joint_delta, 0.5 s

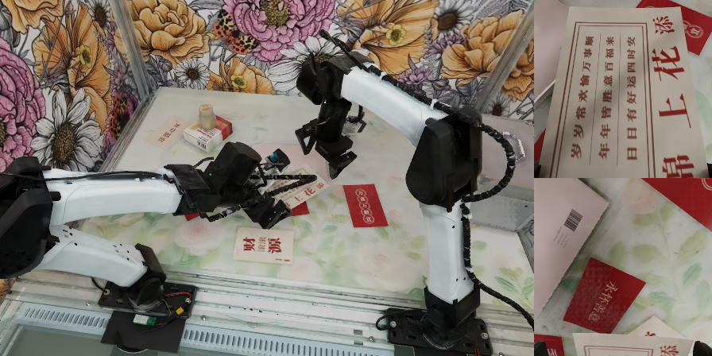R joints 39 120 117 -85 -4 86, 314 -45 150, -2 6 -100, -75 -67 -3, 95. L joints -48 64 33 -11 0 -1, 215 54 119, 49 -56 -66, -75 -67 1, 89. Camera -246 20 723, 65 7 -76, 11 -99 0

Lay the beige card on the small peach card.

R498418372627440158501 L700533640350596609495
